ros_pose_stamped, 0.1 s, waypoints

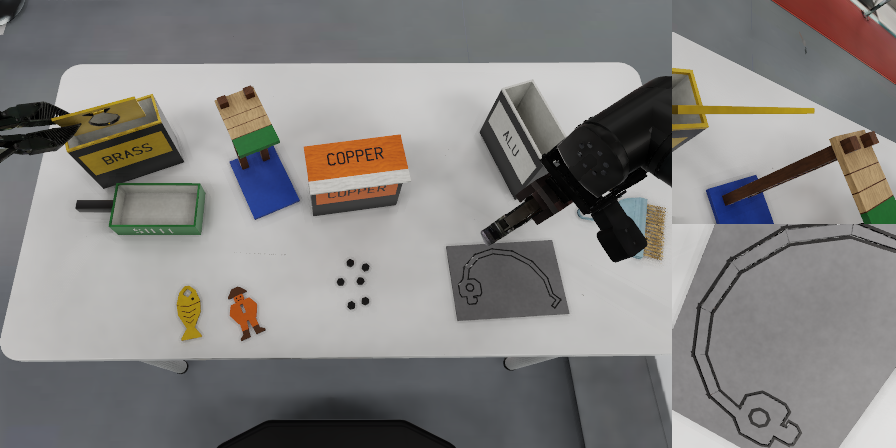R 444 -268 50, -9 31 -95, -53 79 31, 45. L 543 390 226, 52 -67 -53, -85 -33 -41, 4. Camera 145 8 848, 37 -1 -93, 0 -100 1
right_pose: {position: {x: 0.4436, y: -0.2675, z: 0.0499}, orientation: {x: 0.282, y: -0.946, z: -0.162, w: 0.001}}
right_gripper: {position: 0.0446}
left_pose: {position: {x: 0.5431, y: 0.3901, z: 0.2264}, orientation: {x: 0.662, y: -0.571, z: 0.476, w: 0.098}}
left_gripper: {position: 0.0041}

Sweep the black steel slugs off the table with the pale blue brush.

right_pose: {position: {x: 0.4681, y: -0.3493, z: 0.0594}, orientation: {x: 0.406, y: -0.912, z: -0.041, w: 0.050}}
right_gripper: {position: 0.0448}
left_pose: {position: {x: 0.5470, y: 0.3979, z: 0.2296}, orientation: {x: 0.679, y: -0.554, z: 0.468, w: 0.119}}
left_gripper: {position: 0.0000}
